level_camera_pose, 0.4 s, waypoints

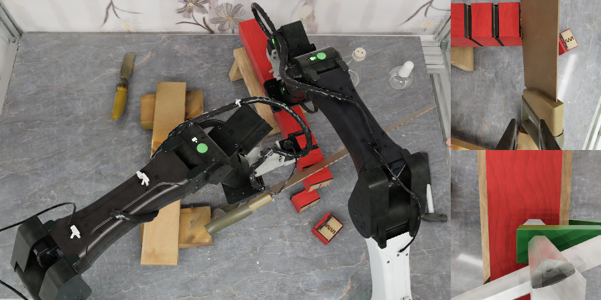R 121 834 487, -11 94 32, 95 0 32, 50. L 48 774 271, 40 91 12, 30 -1 -95, 25. Camera 958, -1 92 40, 100 1 0
R530709372489594532595500532050 L512694318540591512530499405025

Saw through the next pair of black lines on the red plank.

R531710372490595531595500532009 L510694317551584516531498405000
